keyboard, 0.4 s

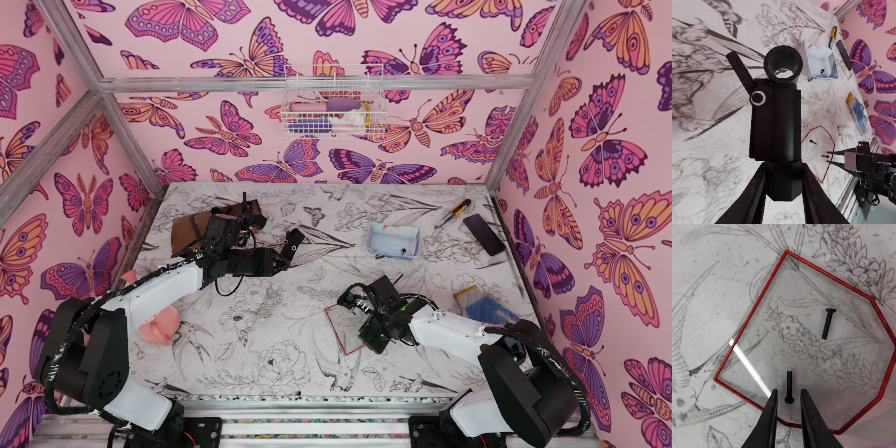R 72 864 337, -33 92 23, 59 1 81, 19. L -141 750 471, 68 64 36, 74 -59 -34, 30. Camera 884, 0 78 62, 100 1 0

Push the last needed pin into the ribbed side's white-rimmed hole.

R> d1 f4 k1 l1 x1 L> x30
